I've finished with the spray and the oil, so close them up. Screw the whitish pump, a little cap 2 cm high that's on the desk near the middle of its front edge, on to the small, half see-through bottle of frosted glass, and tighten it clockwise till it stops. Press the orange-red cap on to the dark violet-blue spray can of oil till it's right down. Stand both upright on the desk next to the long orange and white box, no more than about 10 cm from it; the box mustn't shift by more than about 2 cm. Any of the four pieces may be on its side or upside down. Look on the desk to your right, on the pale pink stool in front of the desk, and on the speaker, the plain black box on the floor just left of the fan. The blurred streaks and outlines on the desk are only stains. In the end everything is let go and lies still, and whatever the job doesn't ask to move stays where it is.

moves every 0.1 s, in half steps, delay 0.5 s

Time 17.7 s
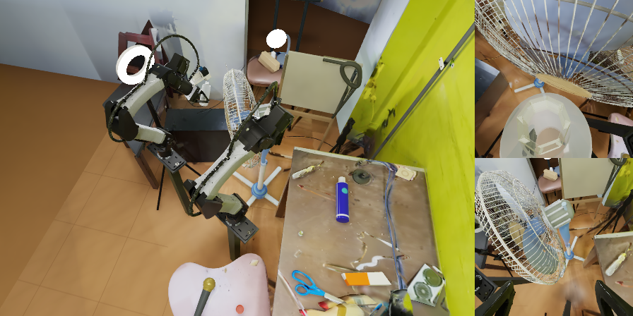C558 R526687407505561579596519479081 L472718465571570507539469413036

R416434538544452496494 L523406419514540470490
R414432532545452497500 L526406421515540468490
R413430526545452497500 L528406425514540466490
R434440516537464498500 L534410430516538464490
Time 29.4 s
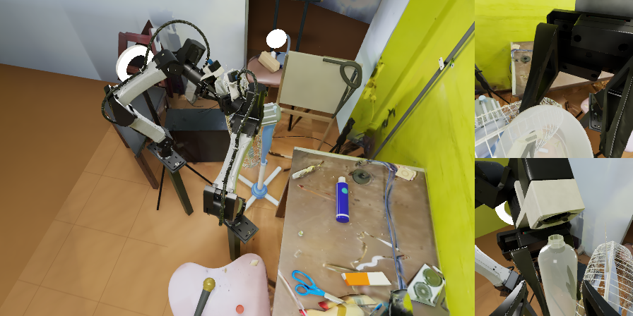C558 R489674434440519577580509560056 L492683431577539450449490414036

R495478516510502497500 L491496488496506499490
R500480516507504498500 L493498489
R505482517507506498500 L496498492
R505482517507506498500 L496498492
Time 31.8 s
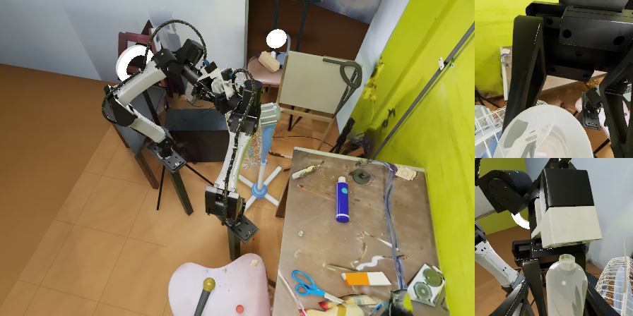C558 R484669433434515574575504566056 L489682427574536443442490419036

R492496507 L505506509
R490498510 L505506509
R489498511 L505506509
R490496510 L504506508
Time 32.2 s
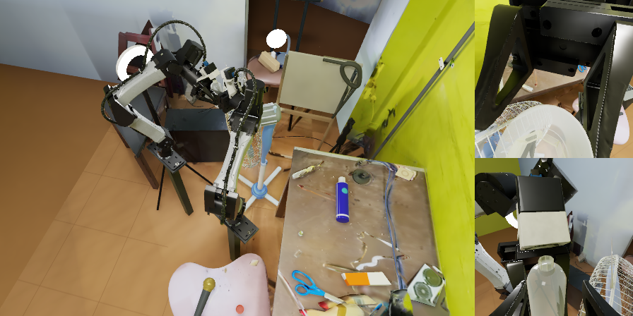C558 R486669434437515576577503563056 L489681426573536442441490420036

R491498505 L503504505
R493498502 L505502504
R493498499
R494498498
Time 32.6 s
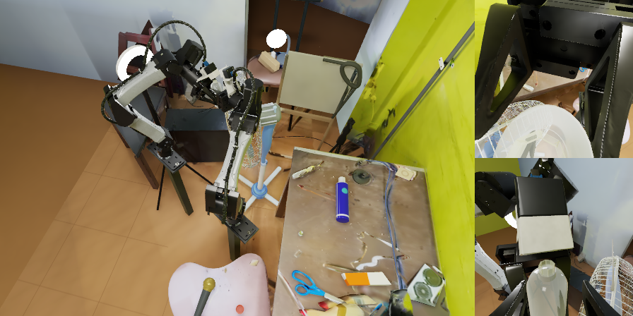C558 R485669435437515576578502563056 L489682426573537443442490419036

R492498497
R492496494
R494498495
R494498495
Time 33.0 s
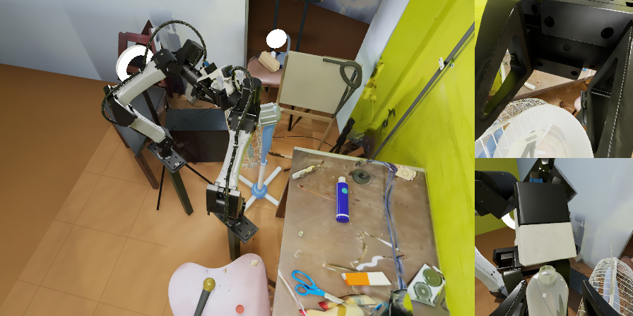C558 R485669437439515578579501562056 L489682427574538444443490419036

R494498495
R494498495
R494498495
R494498495
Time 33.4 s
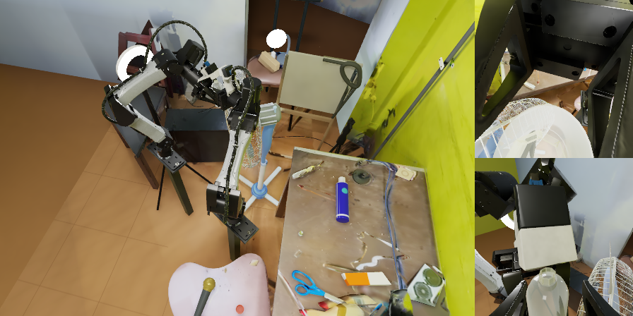C558 R485669437439515578579501561056 L489683427573538444443489419036

R494498495
R492498494502496501490
R491498493502496501490
R495498493502498501460
R501500496500500500460
R507500501501504498466
R507500501501504498466
R507500501501504498466
R507500501
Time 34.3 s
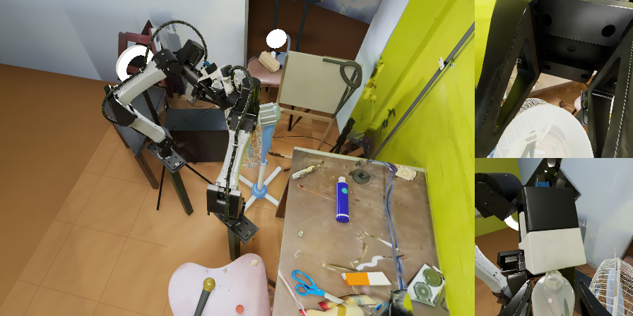C558 R483668436436515575577503564035 L490682427574538444443490419036

R507500501
R507500501
R507500501
R506500499
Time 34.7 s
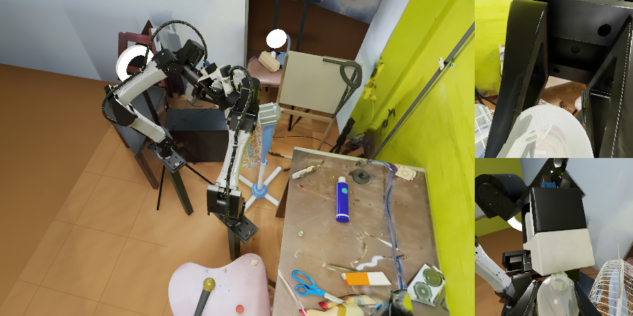C558 R483668436436515576577502564035 L490682427574538444443490419036

R504502501
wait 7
L498500499498500499538
L498500499498500499538
L498500499498500499532
hold
L497502498
L497504498
L498506499
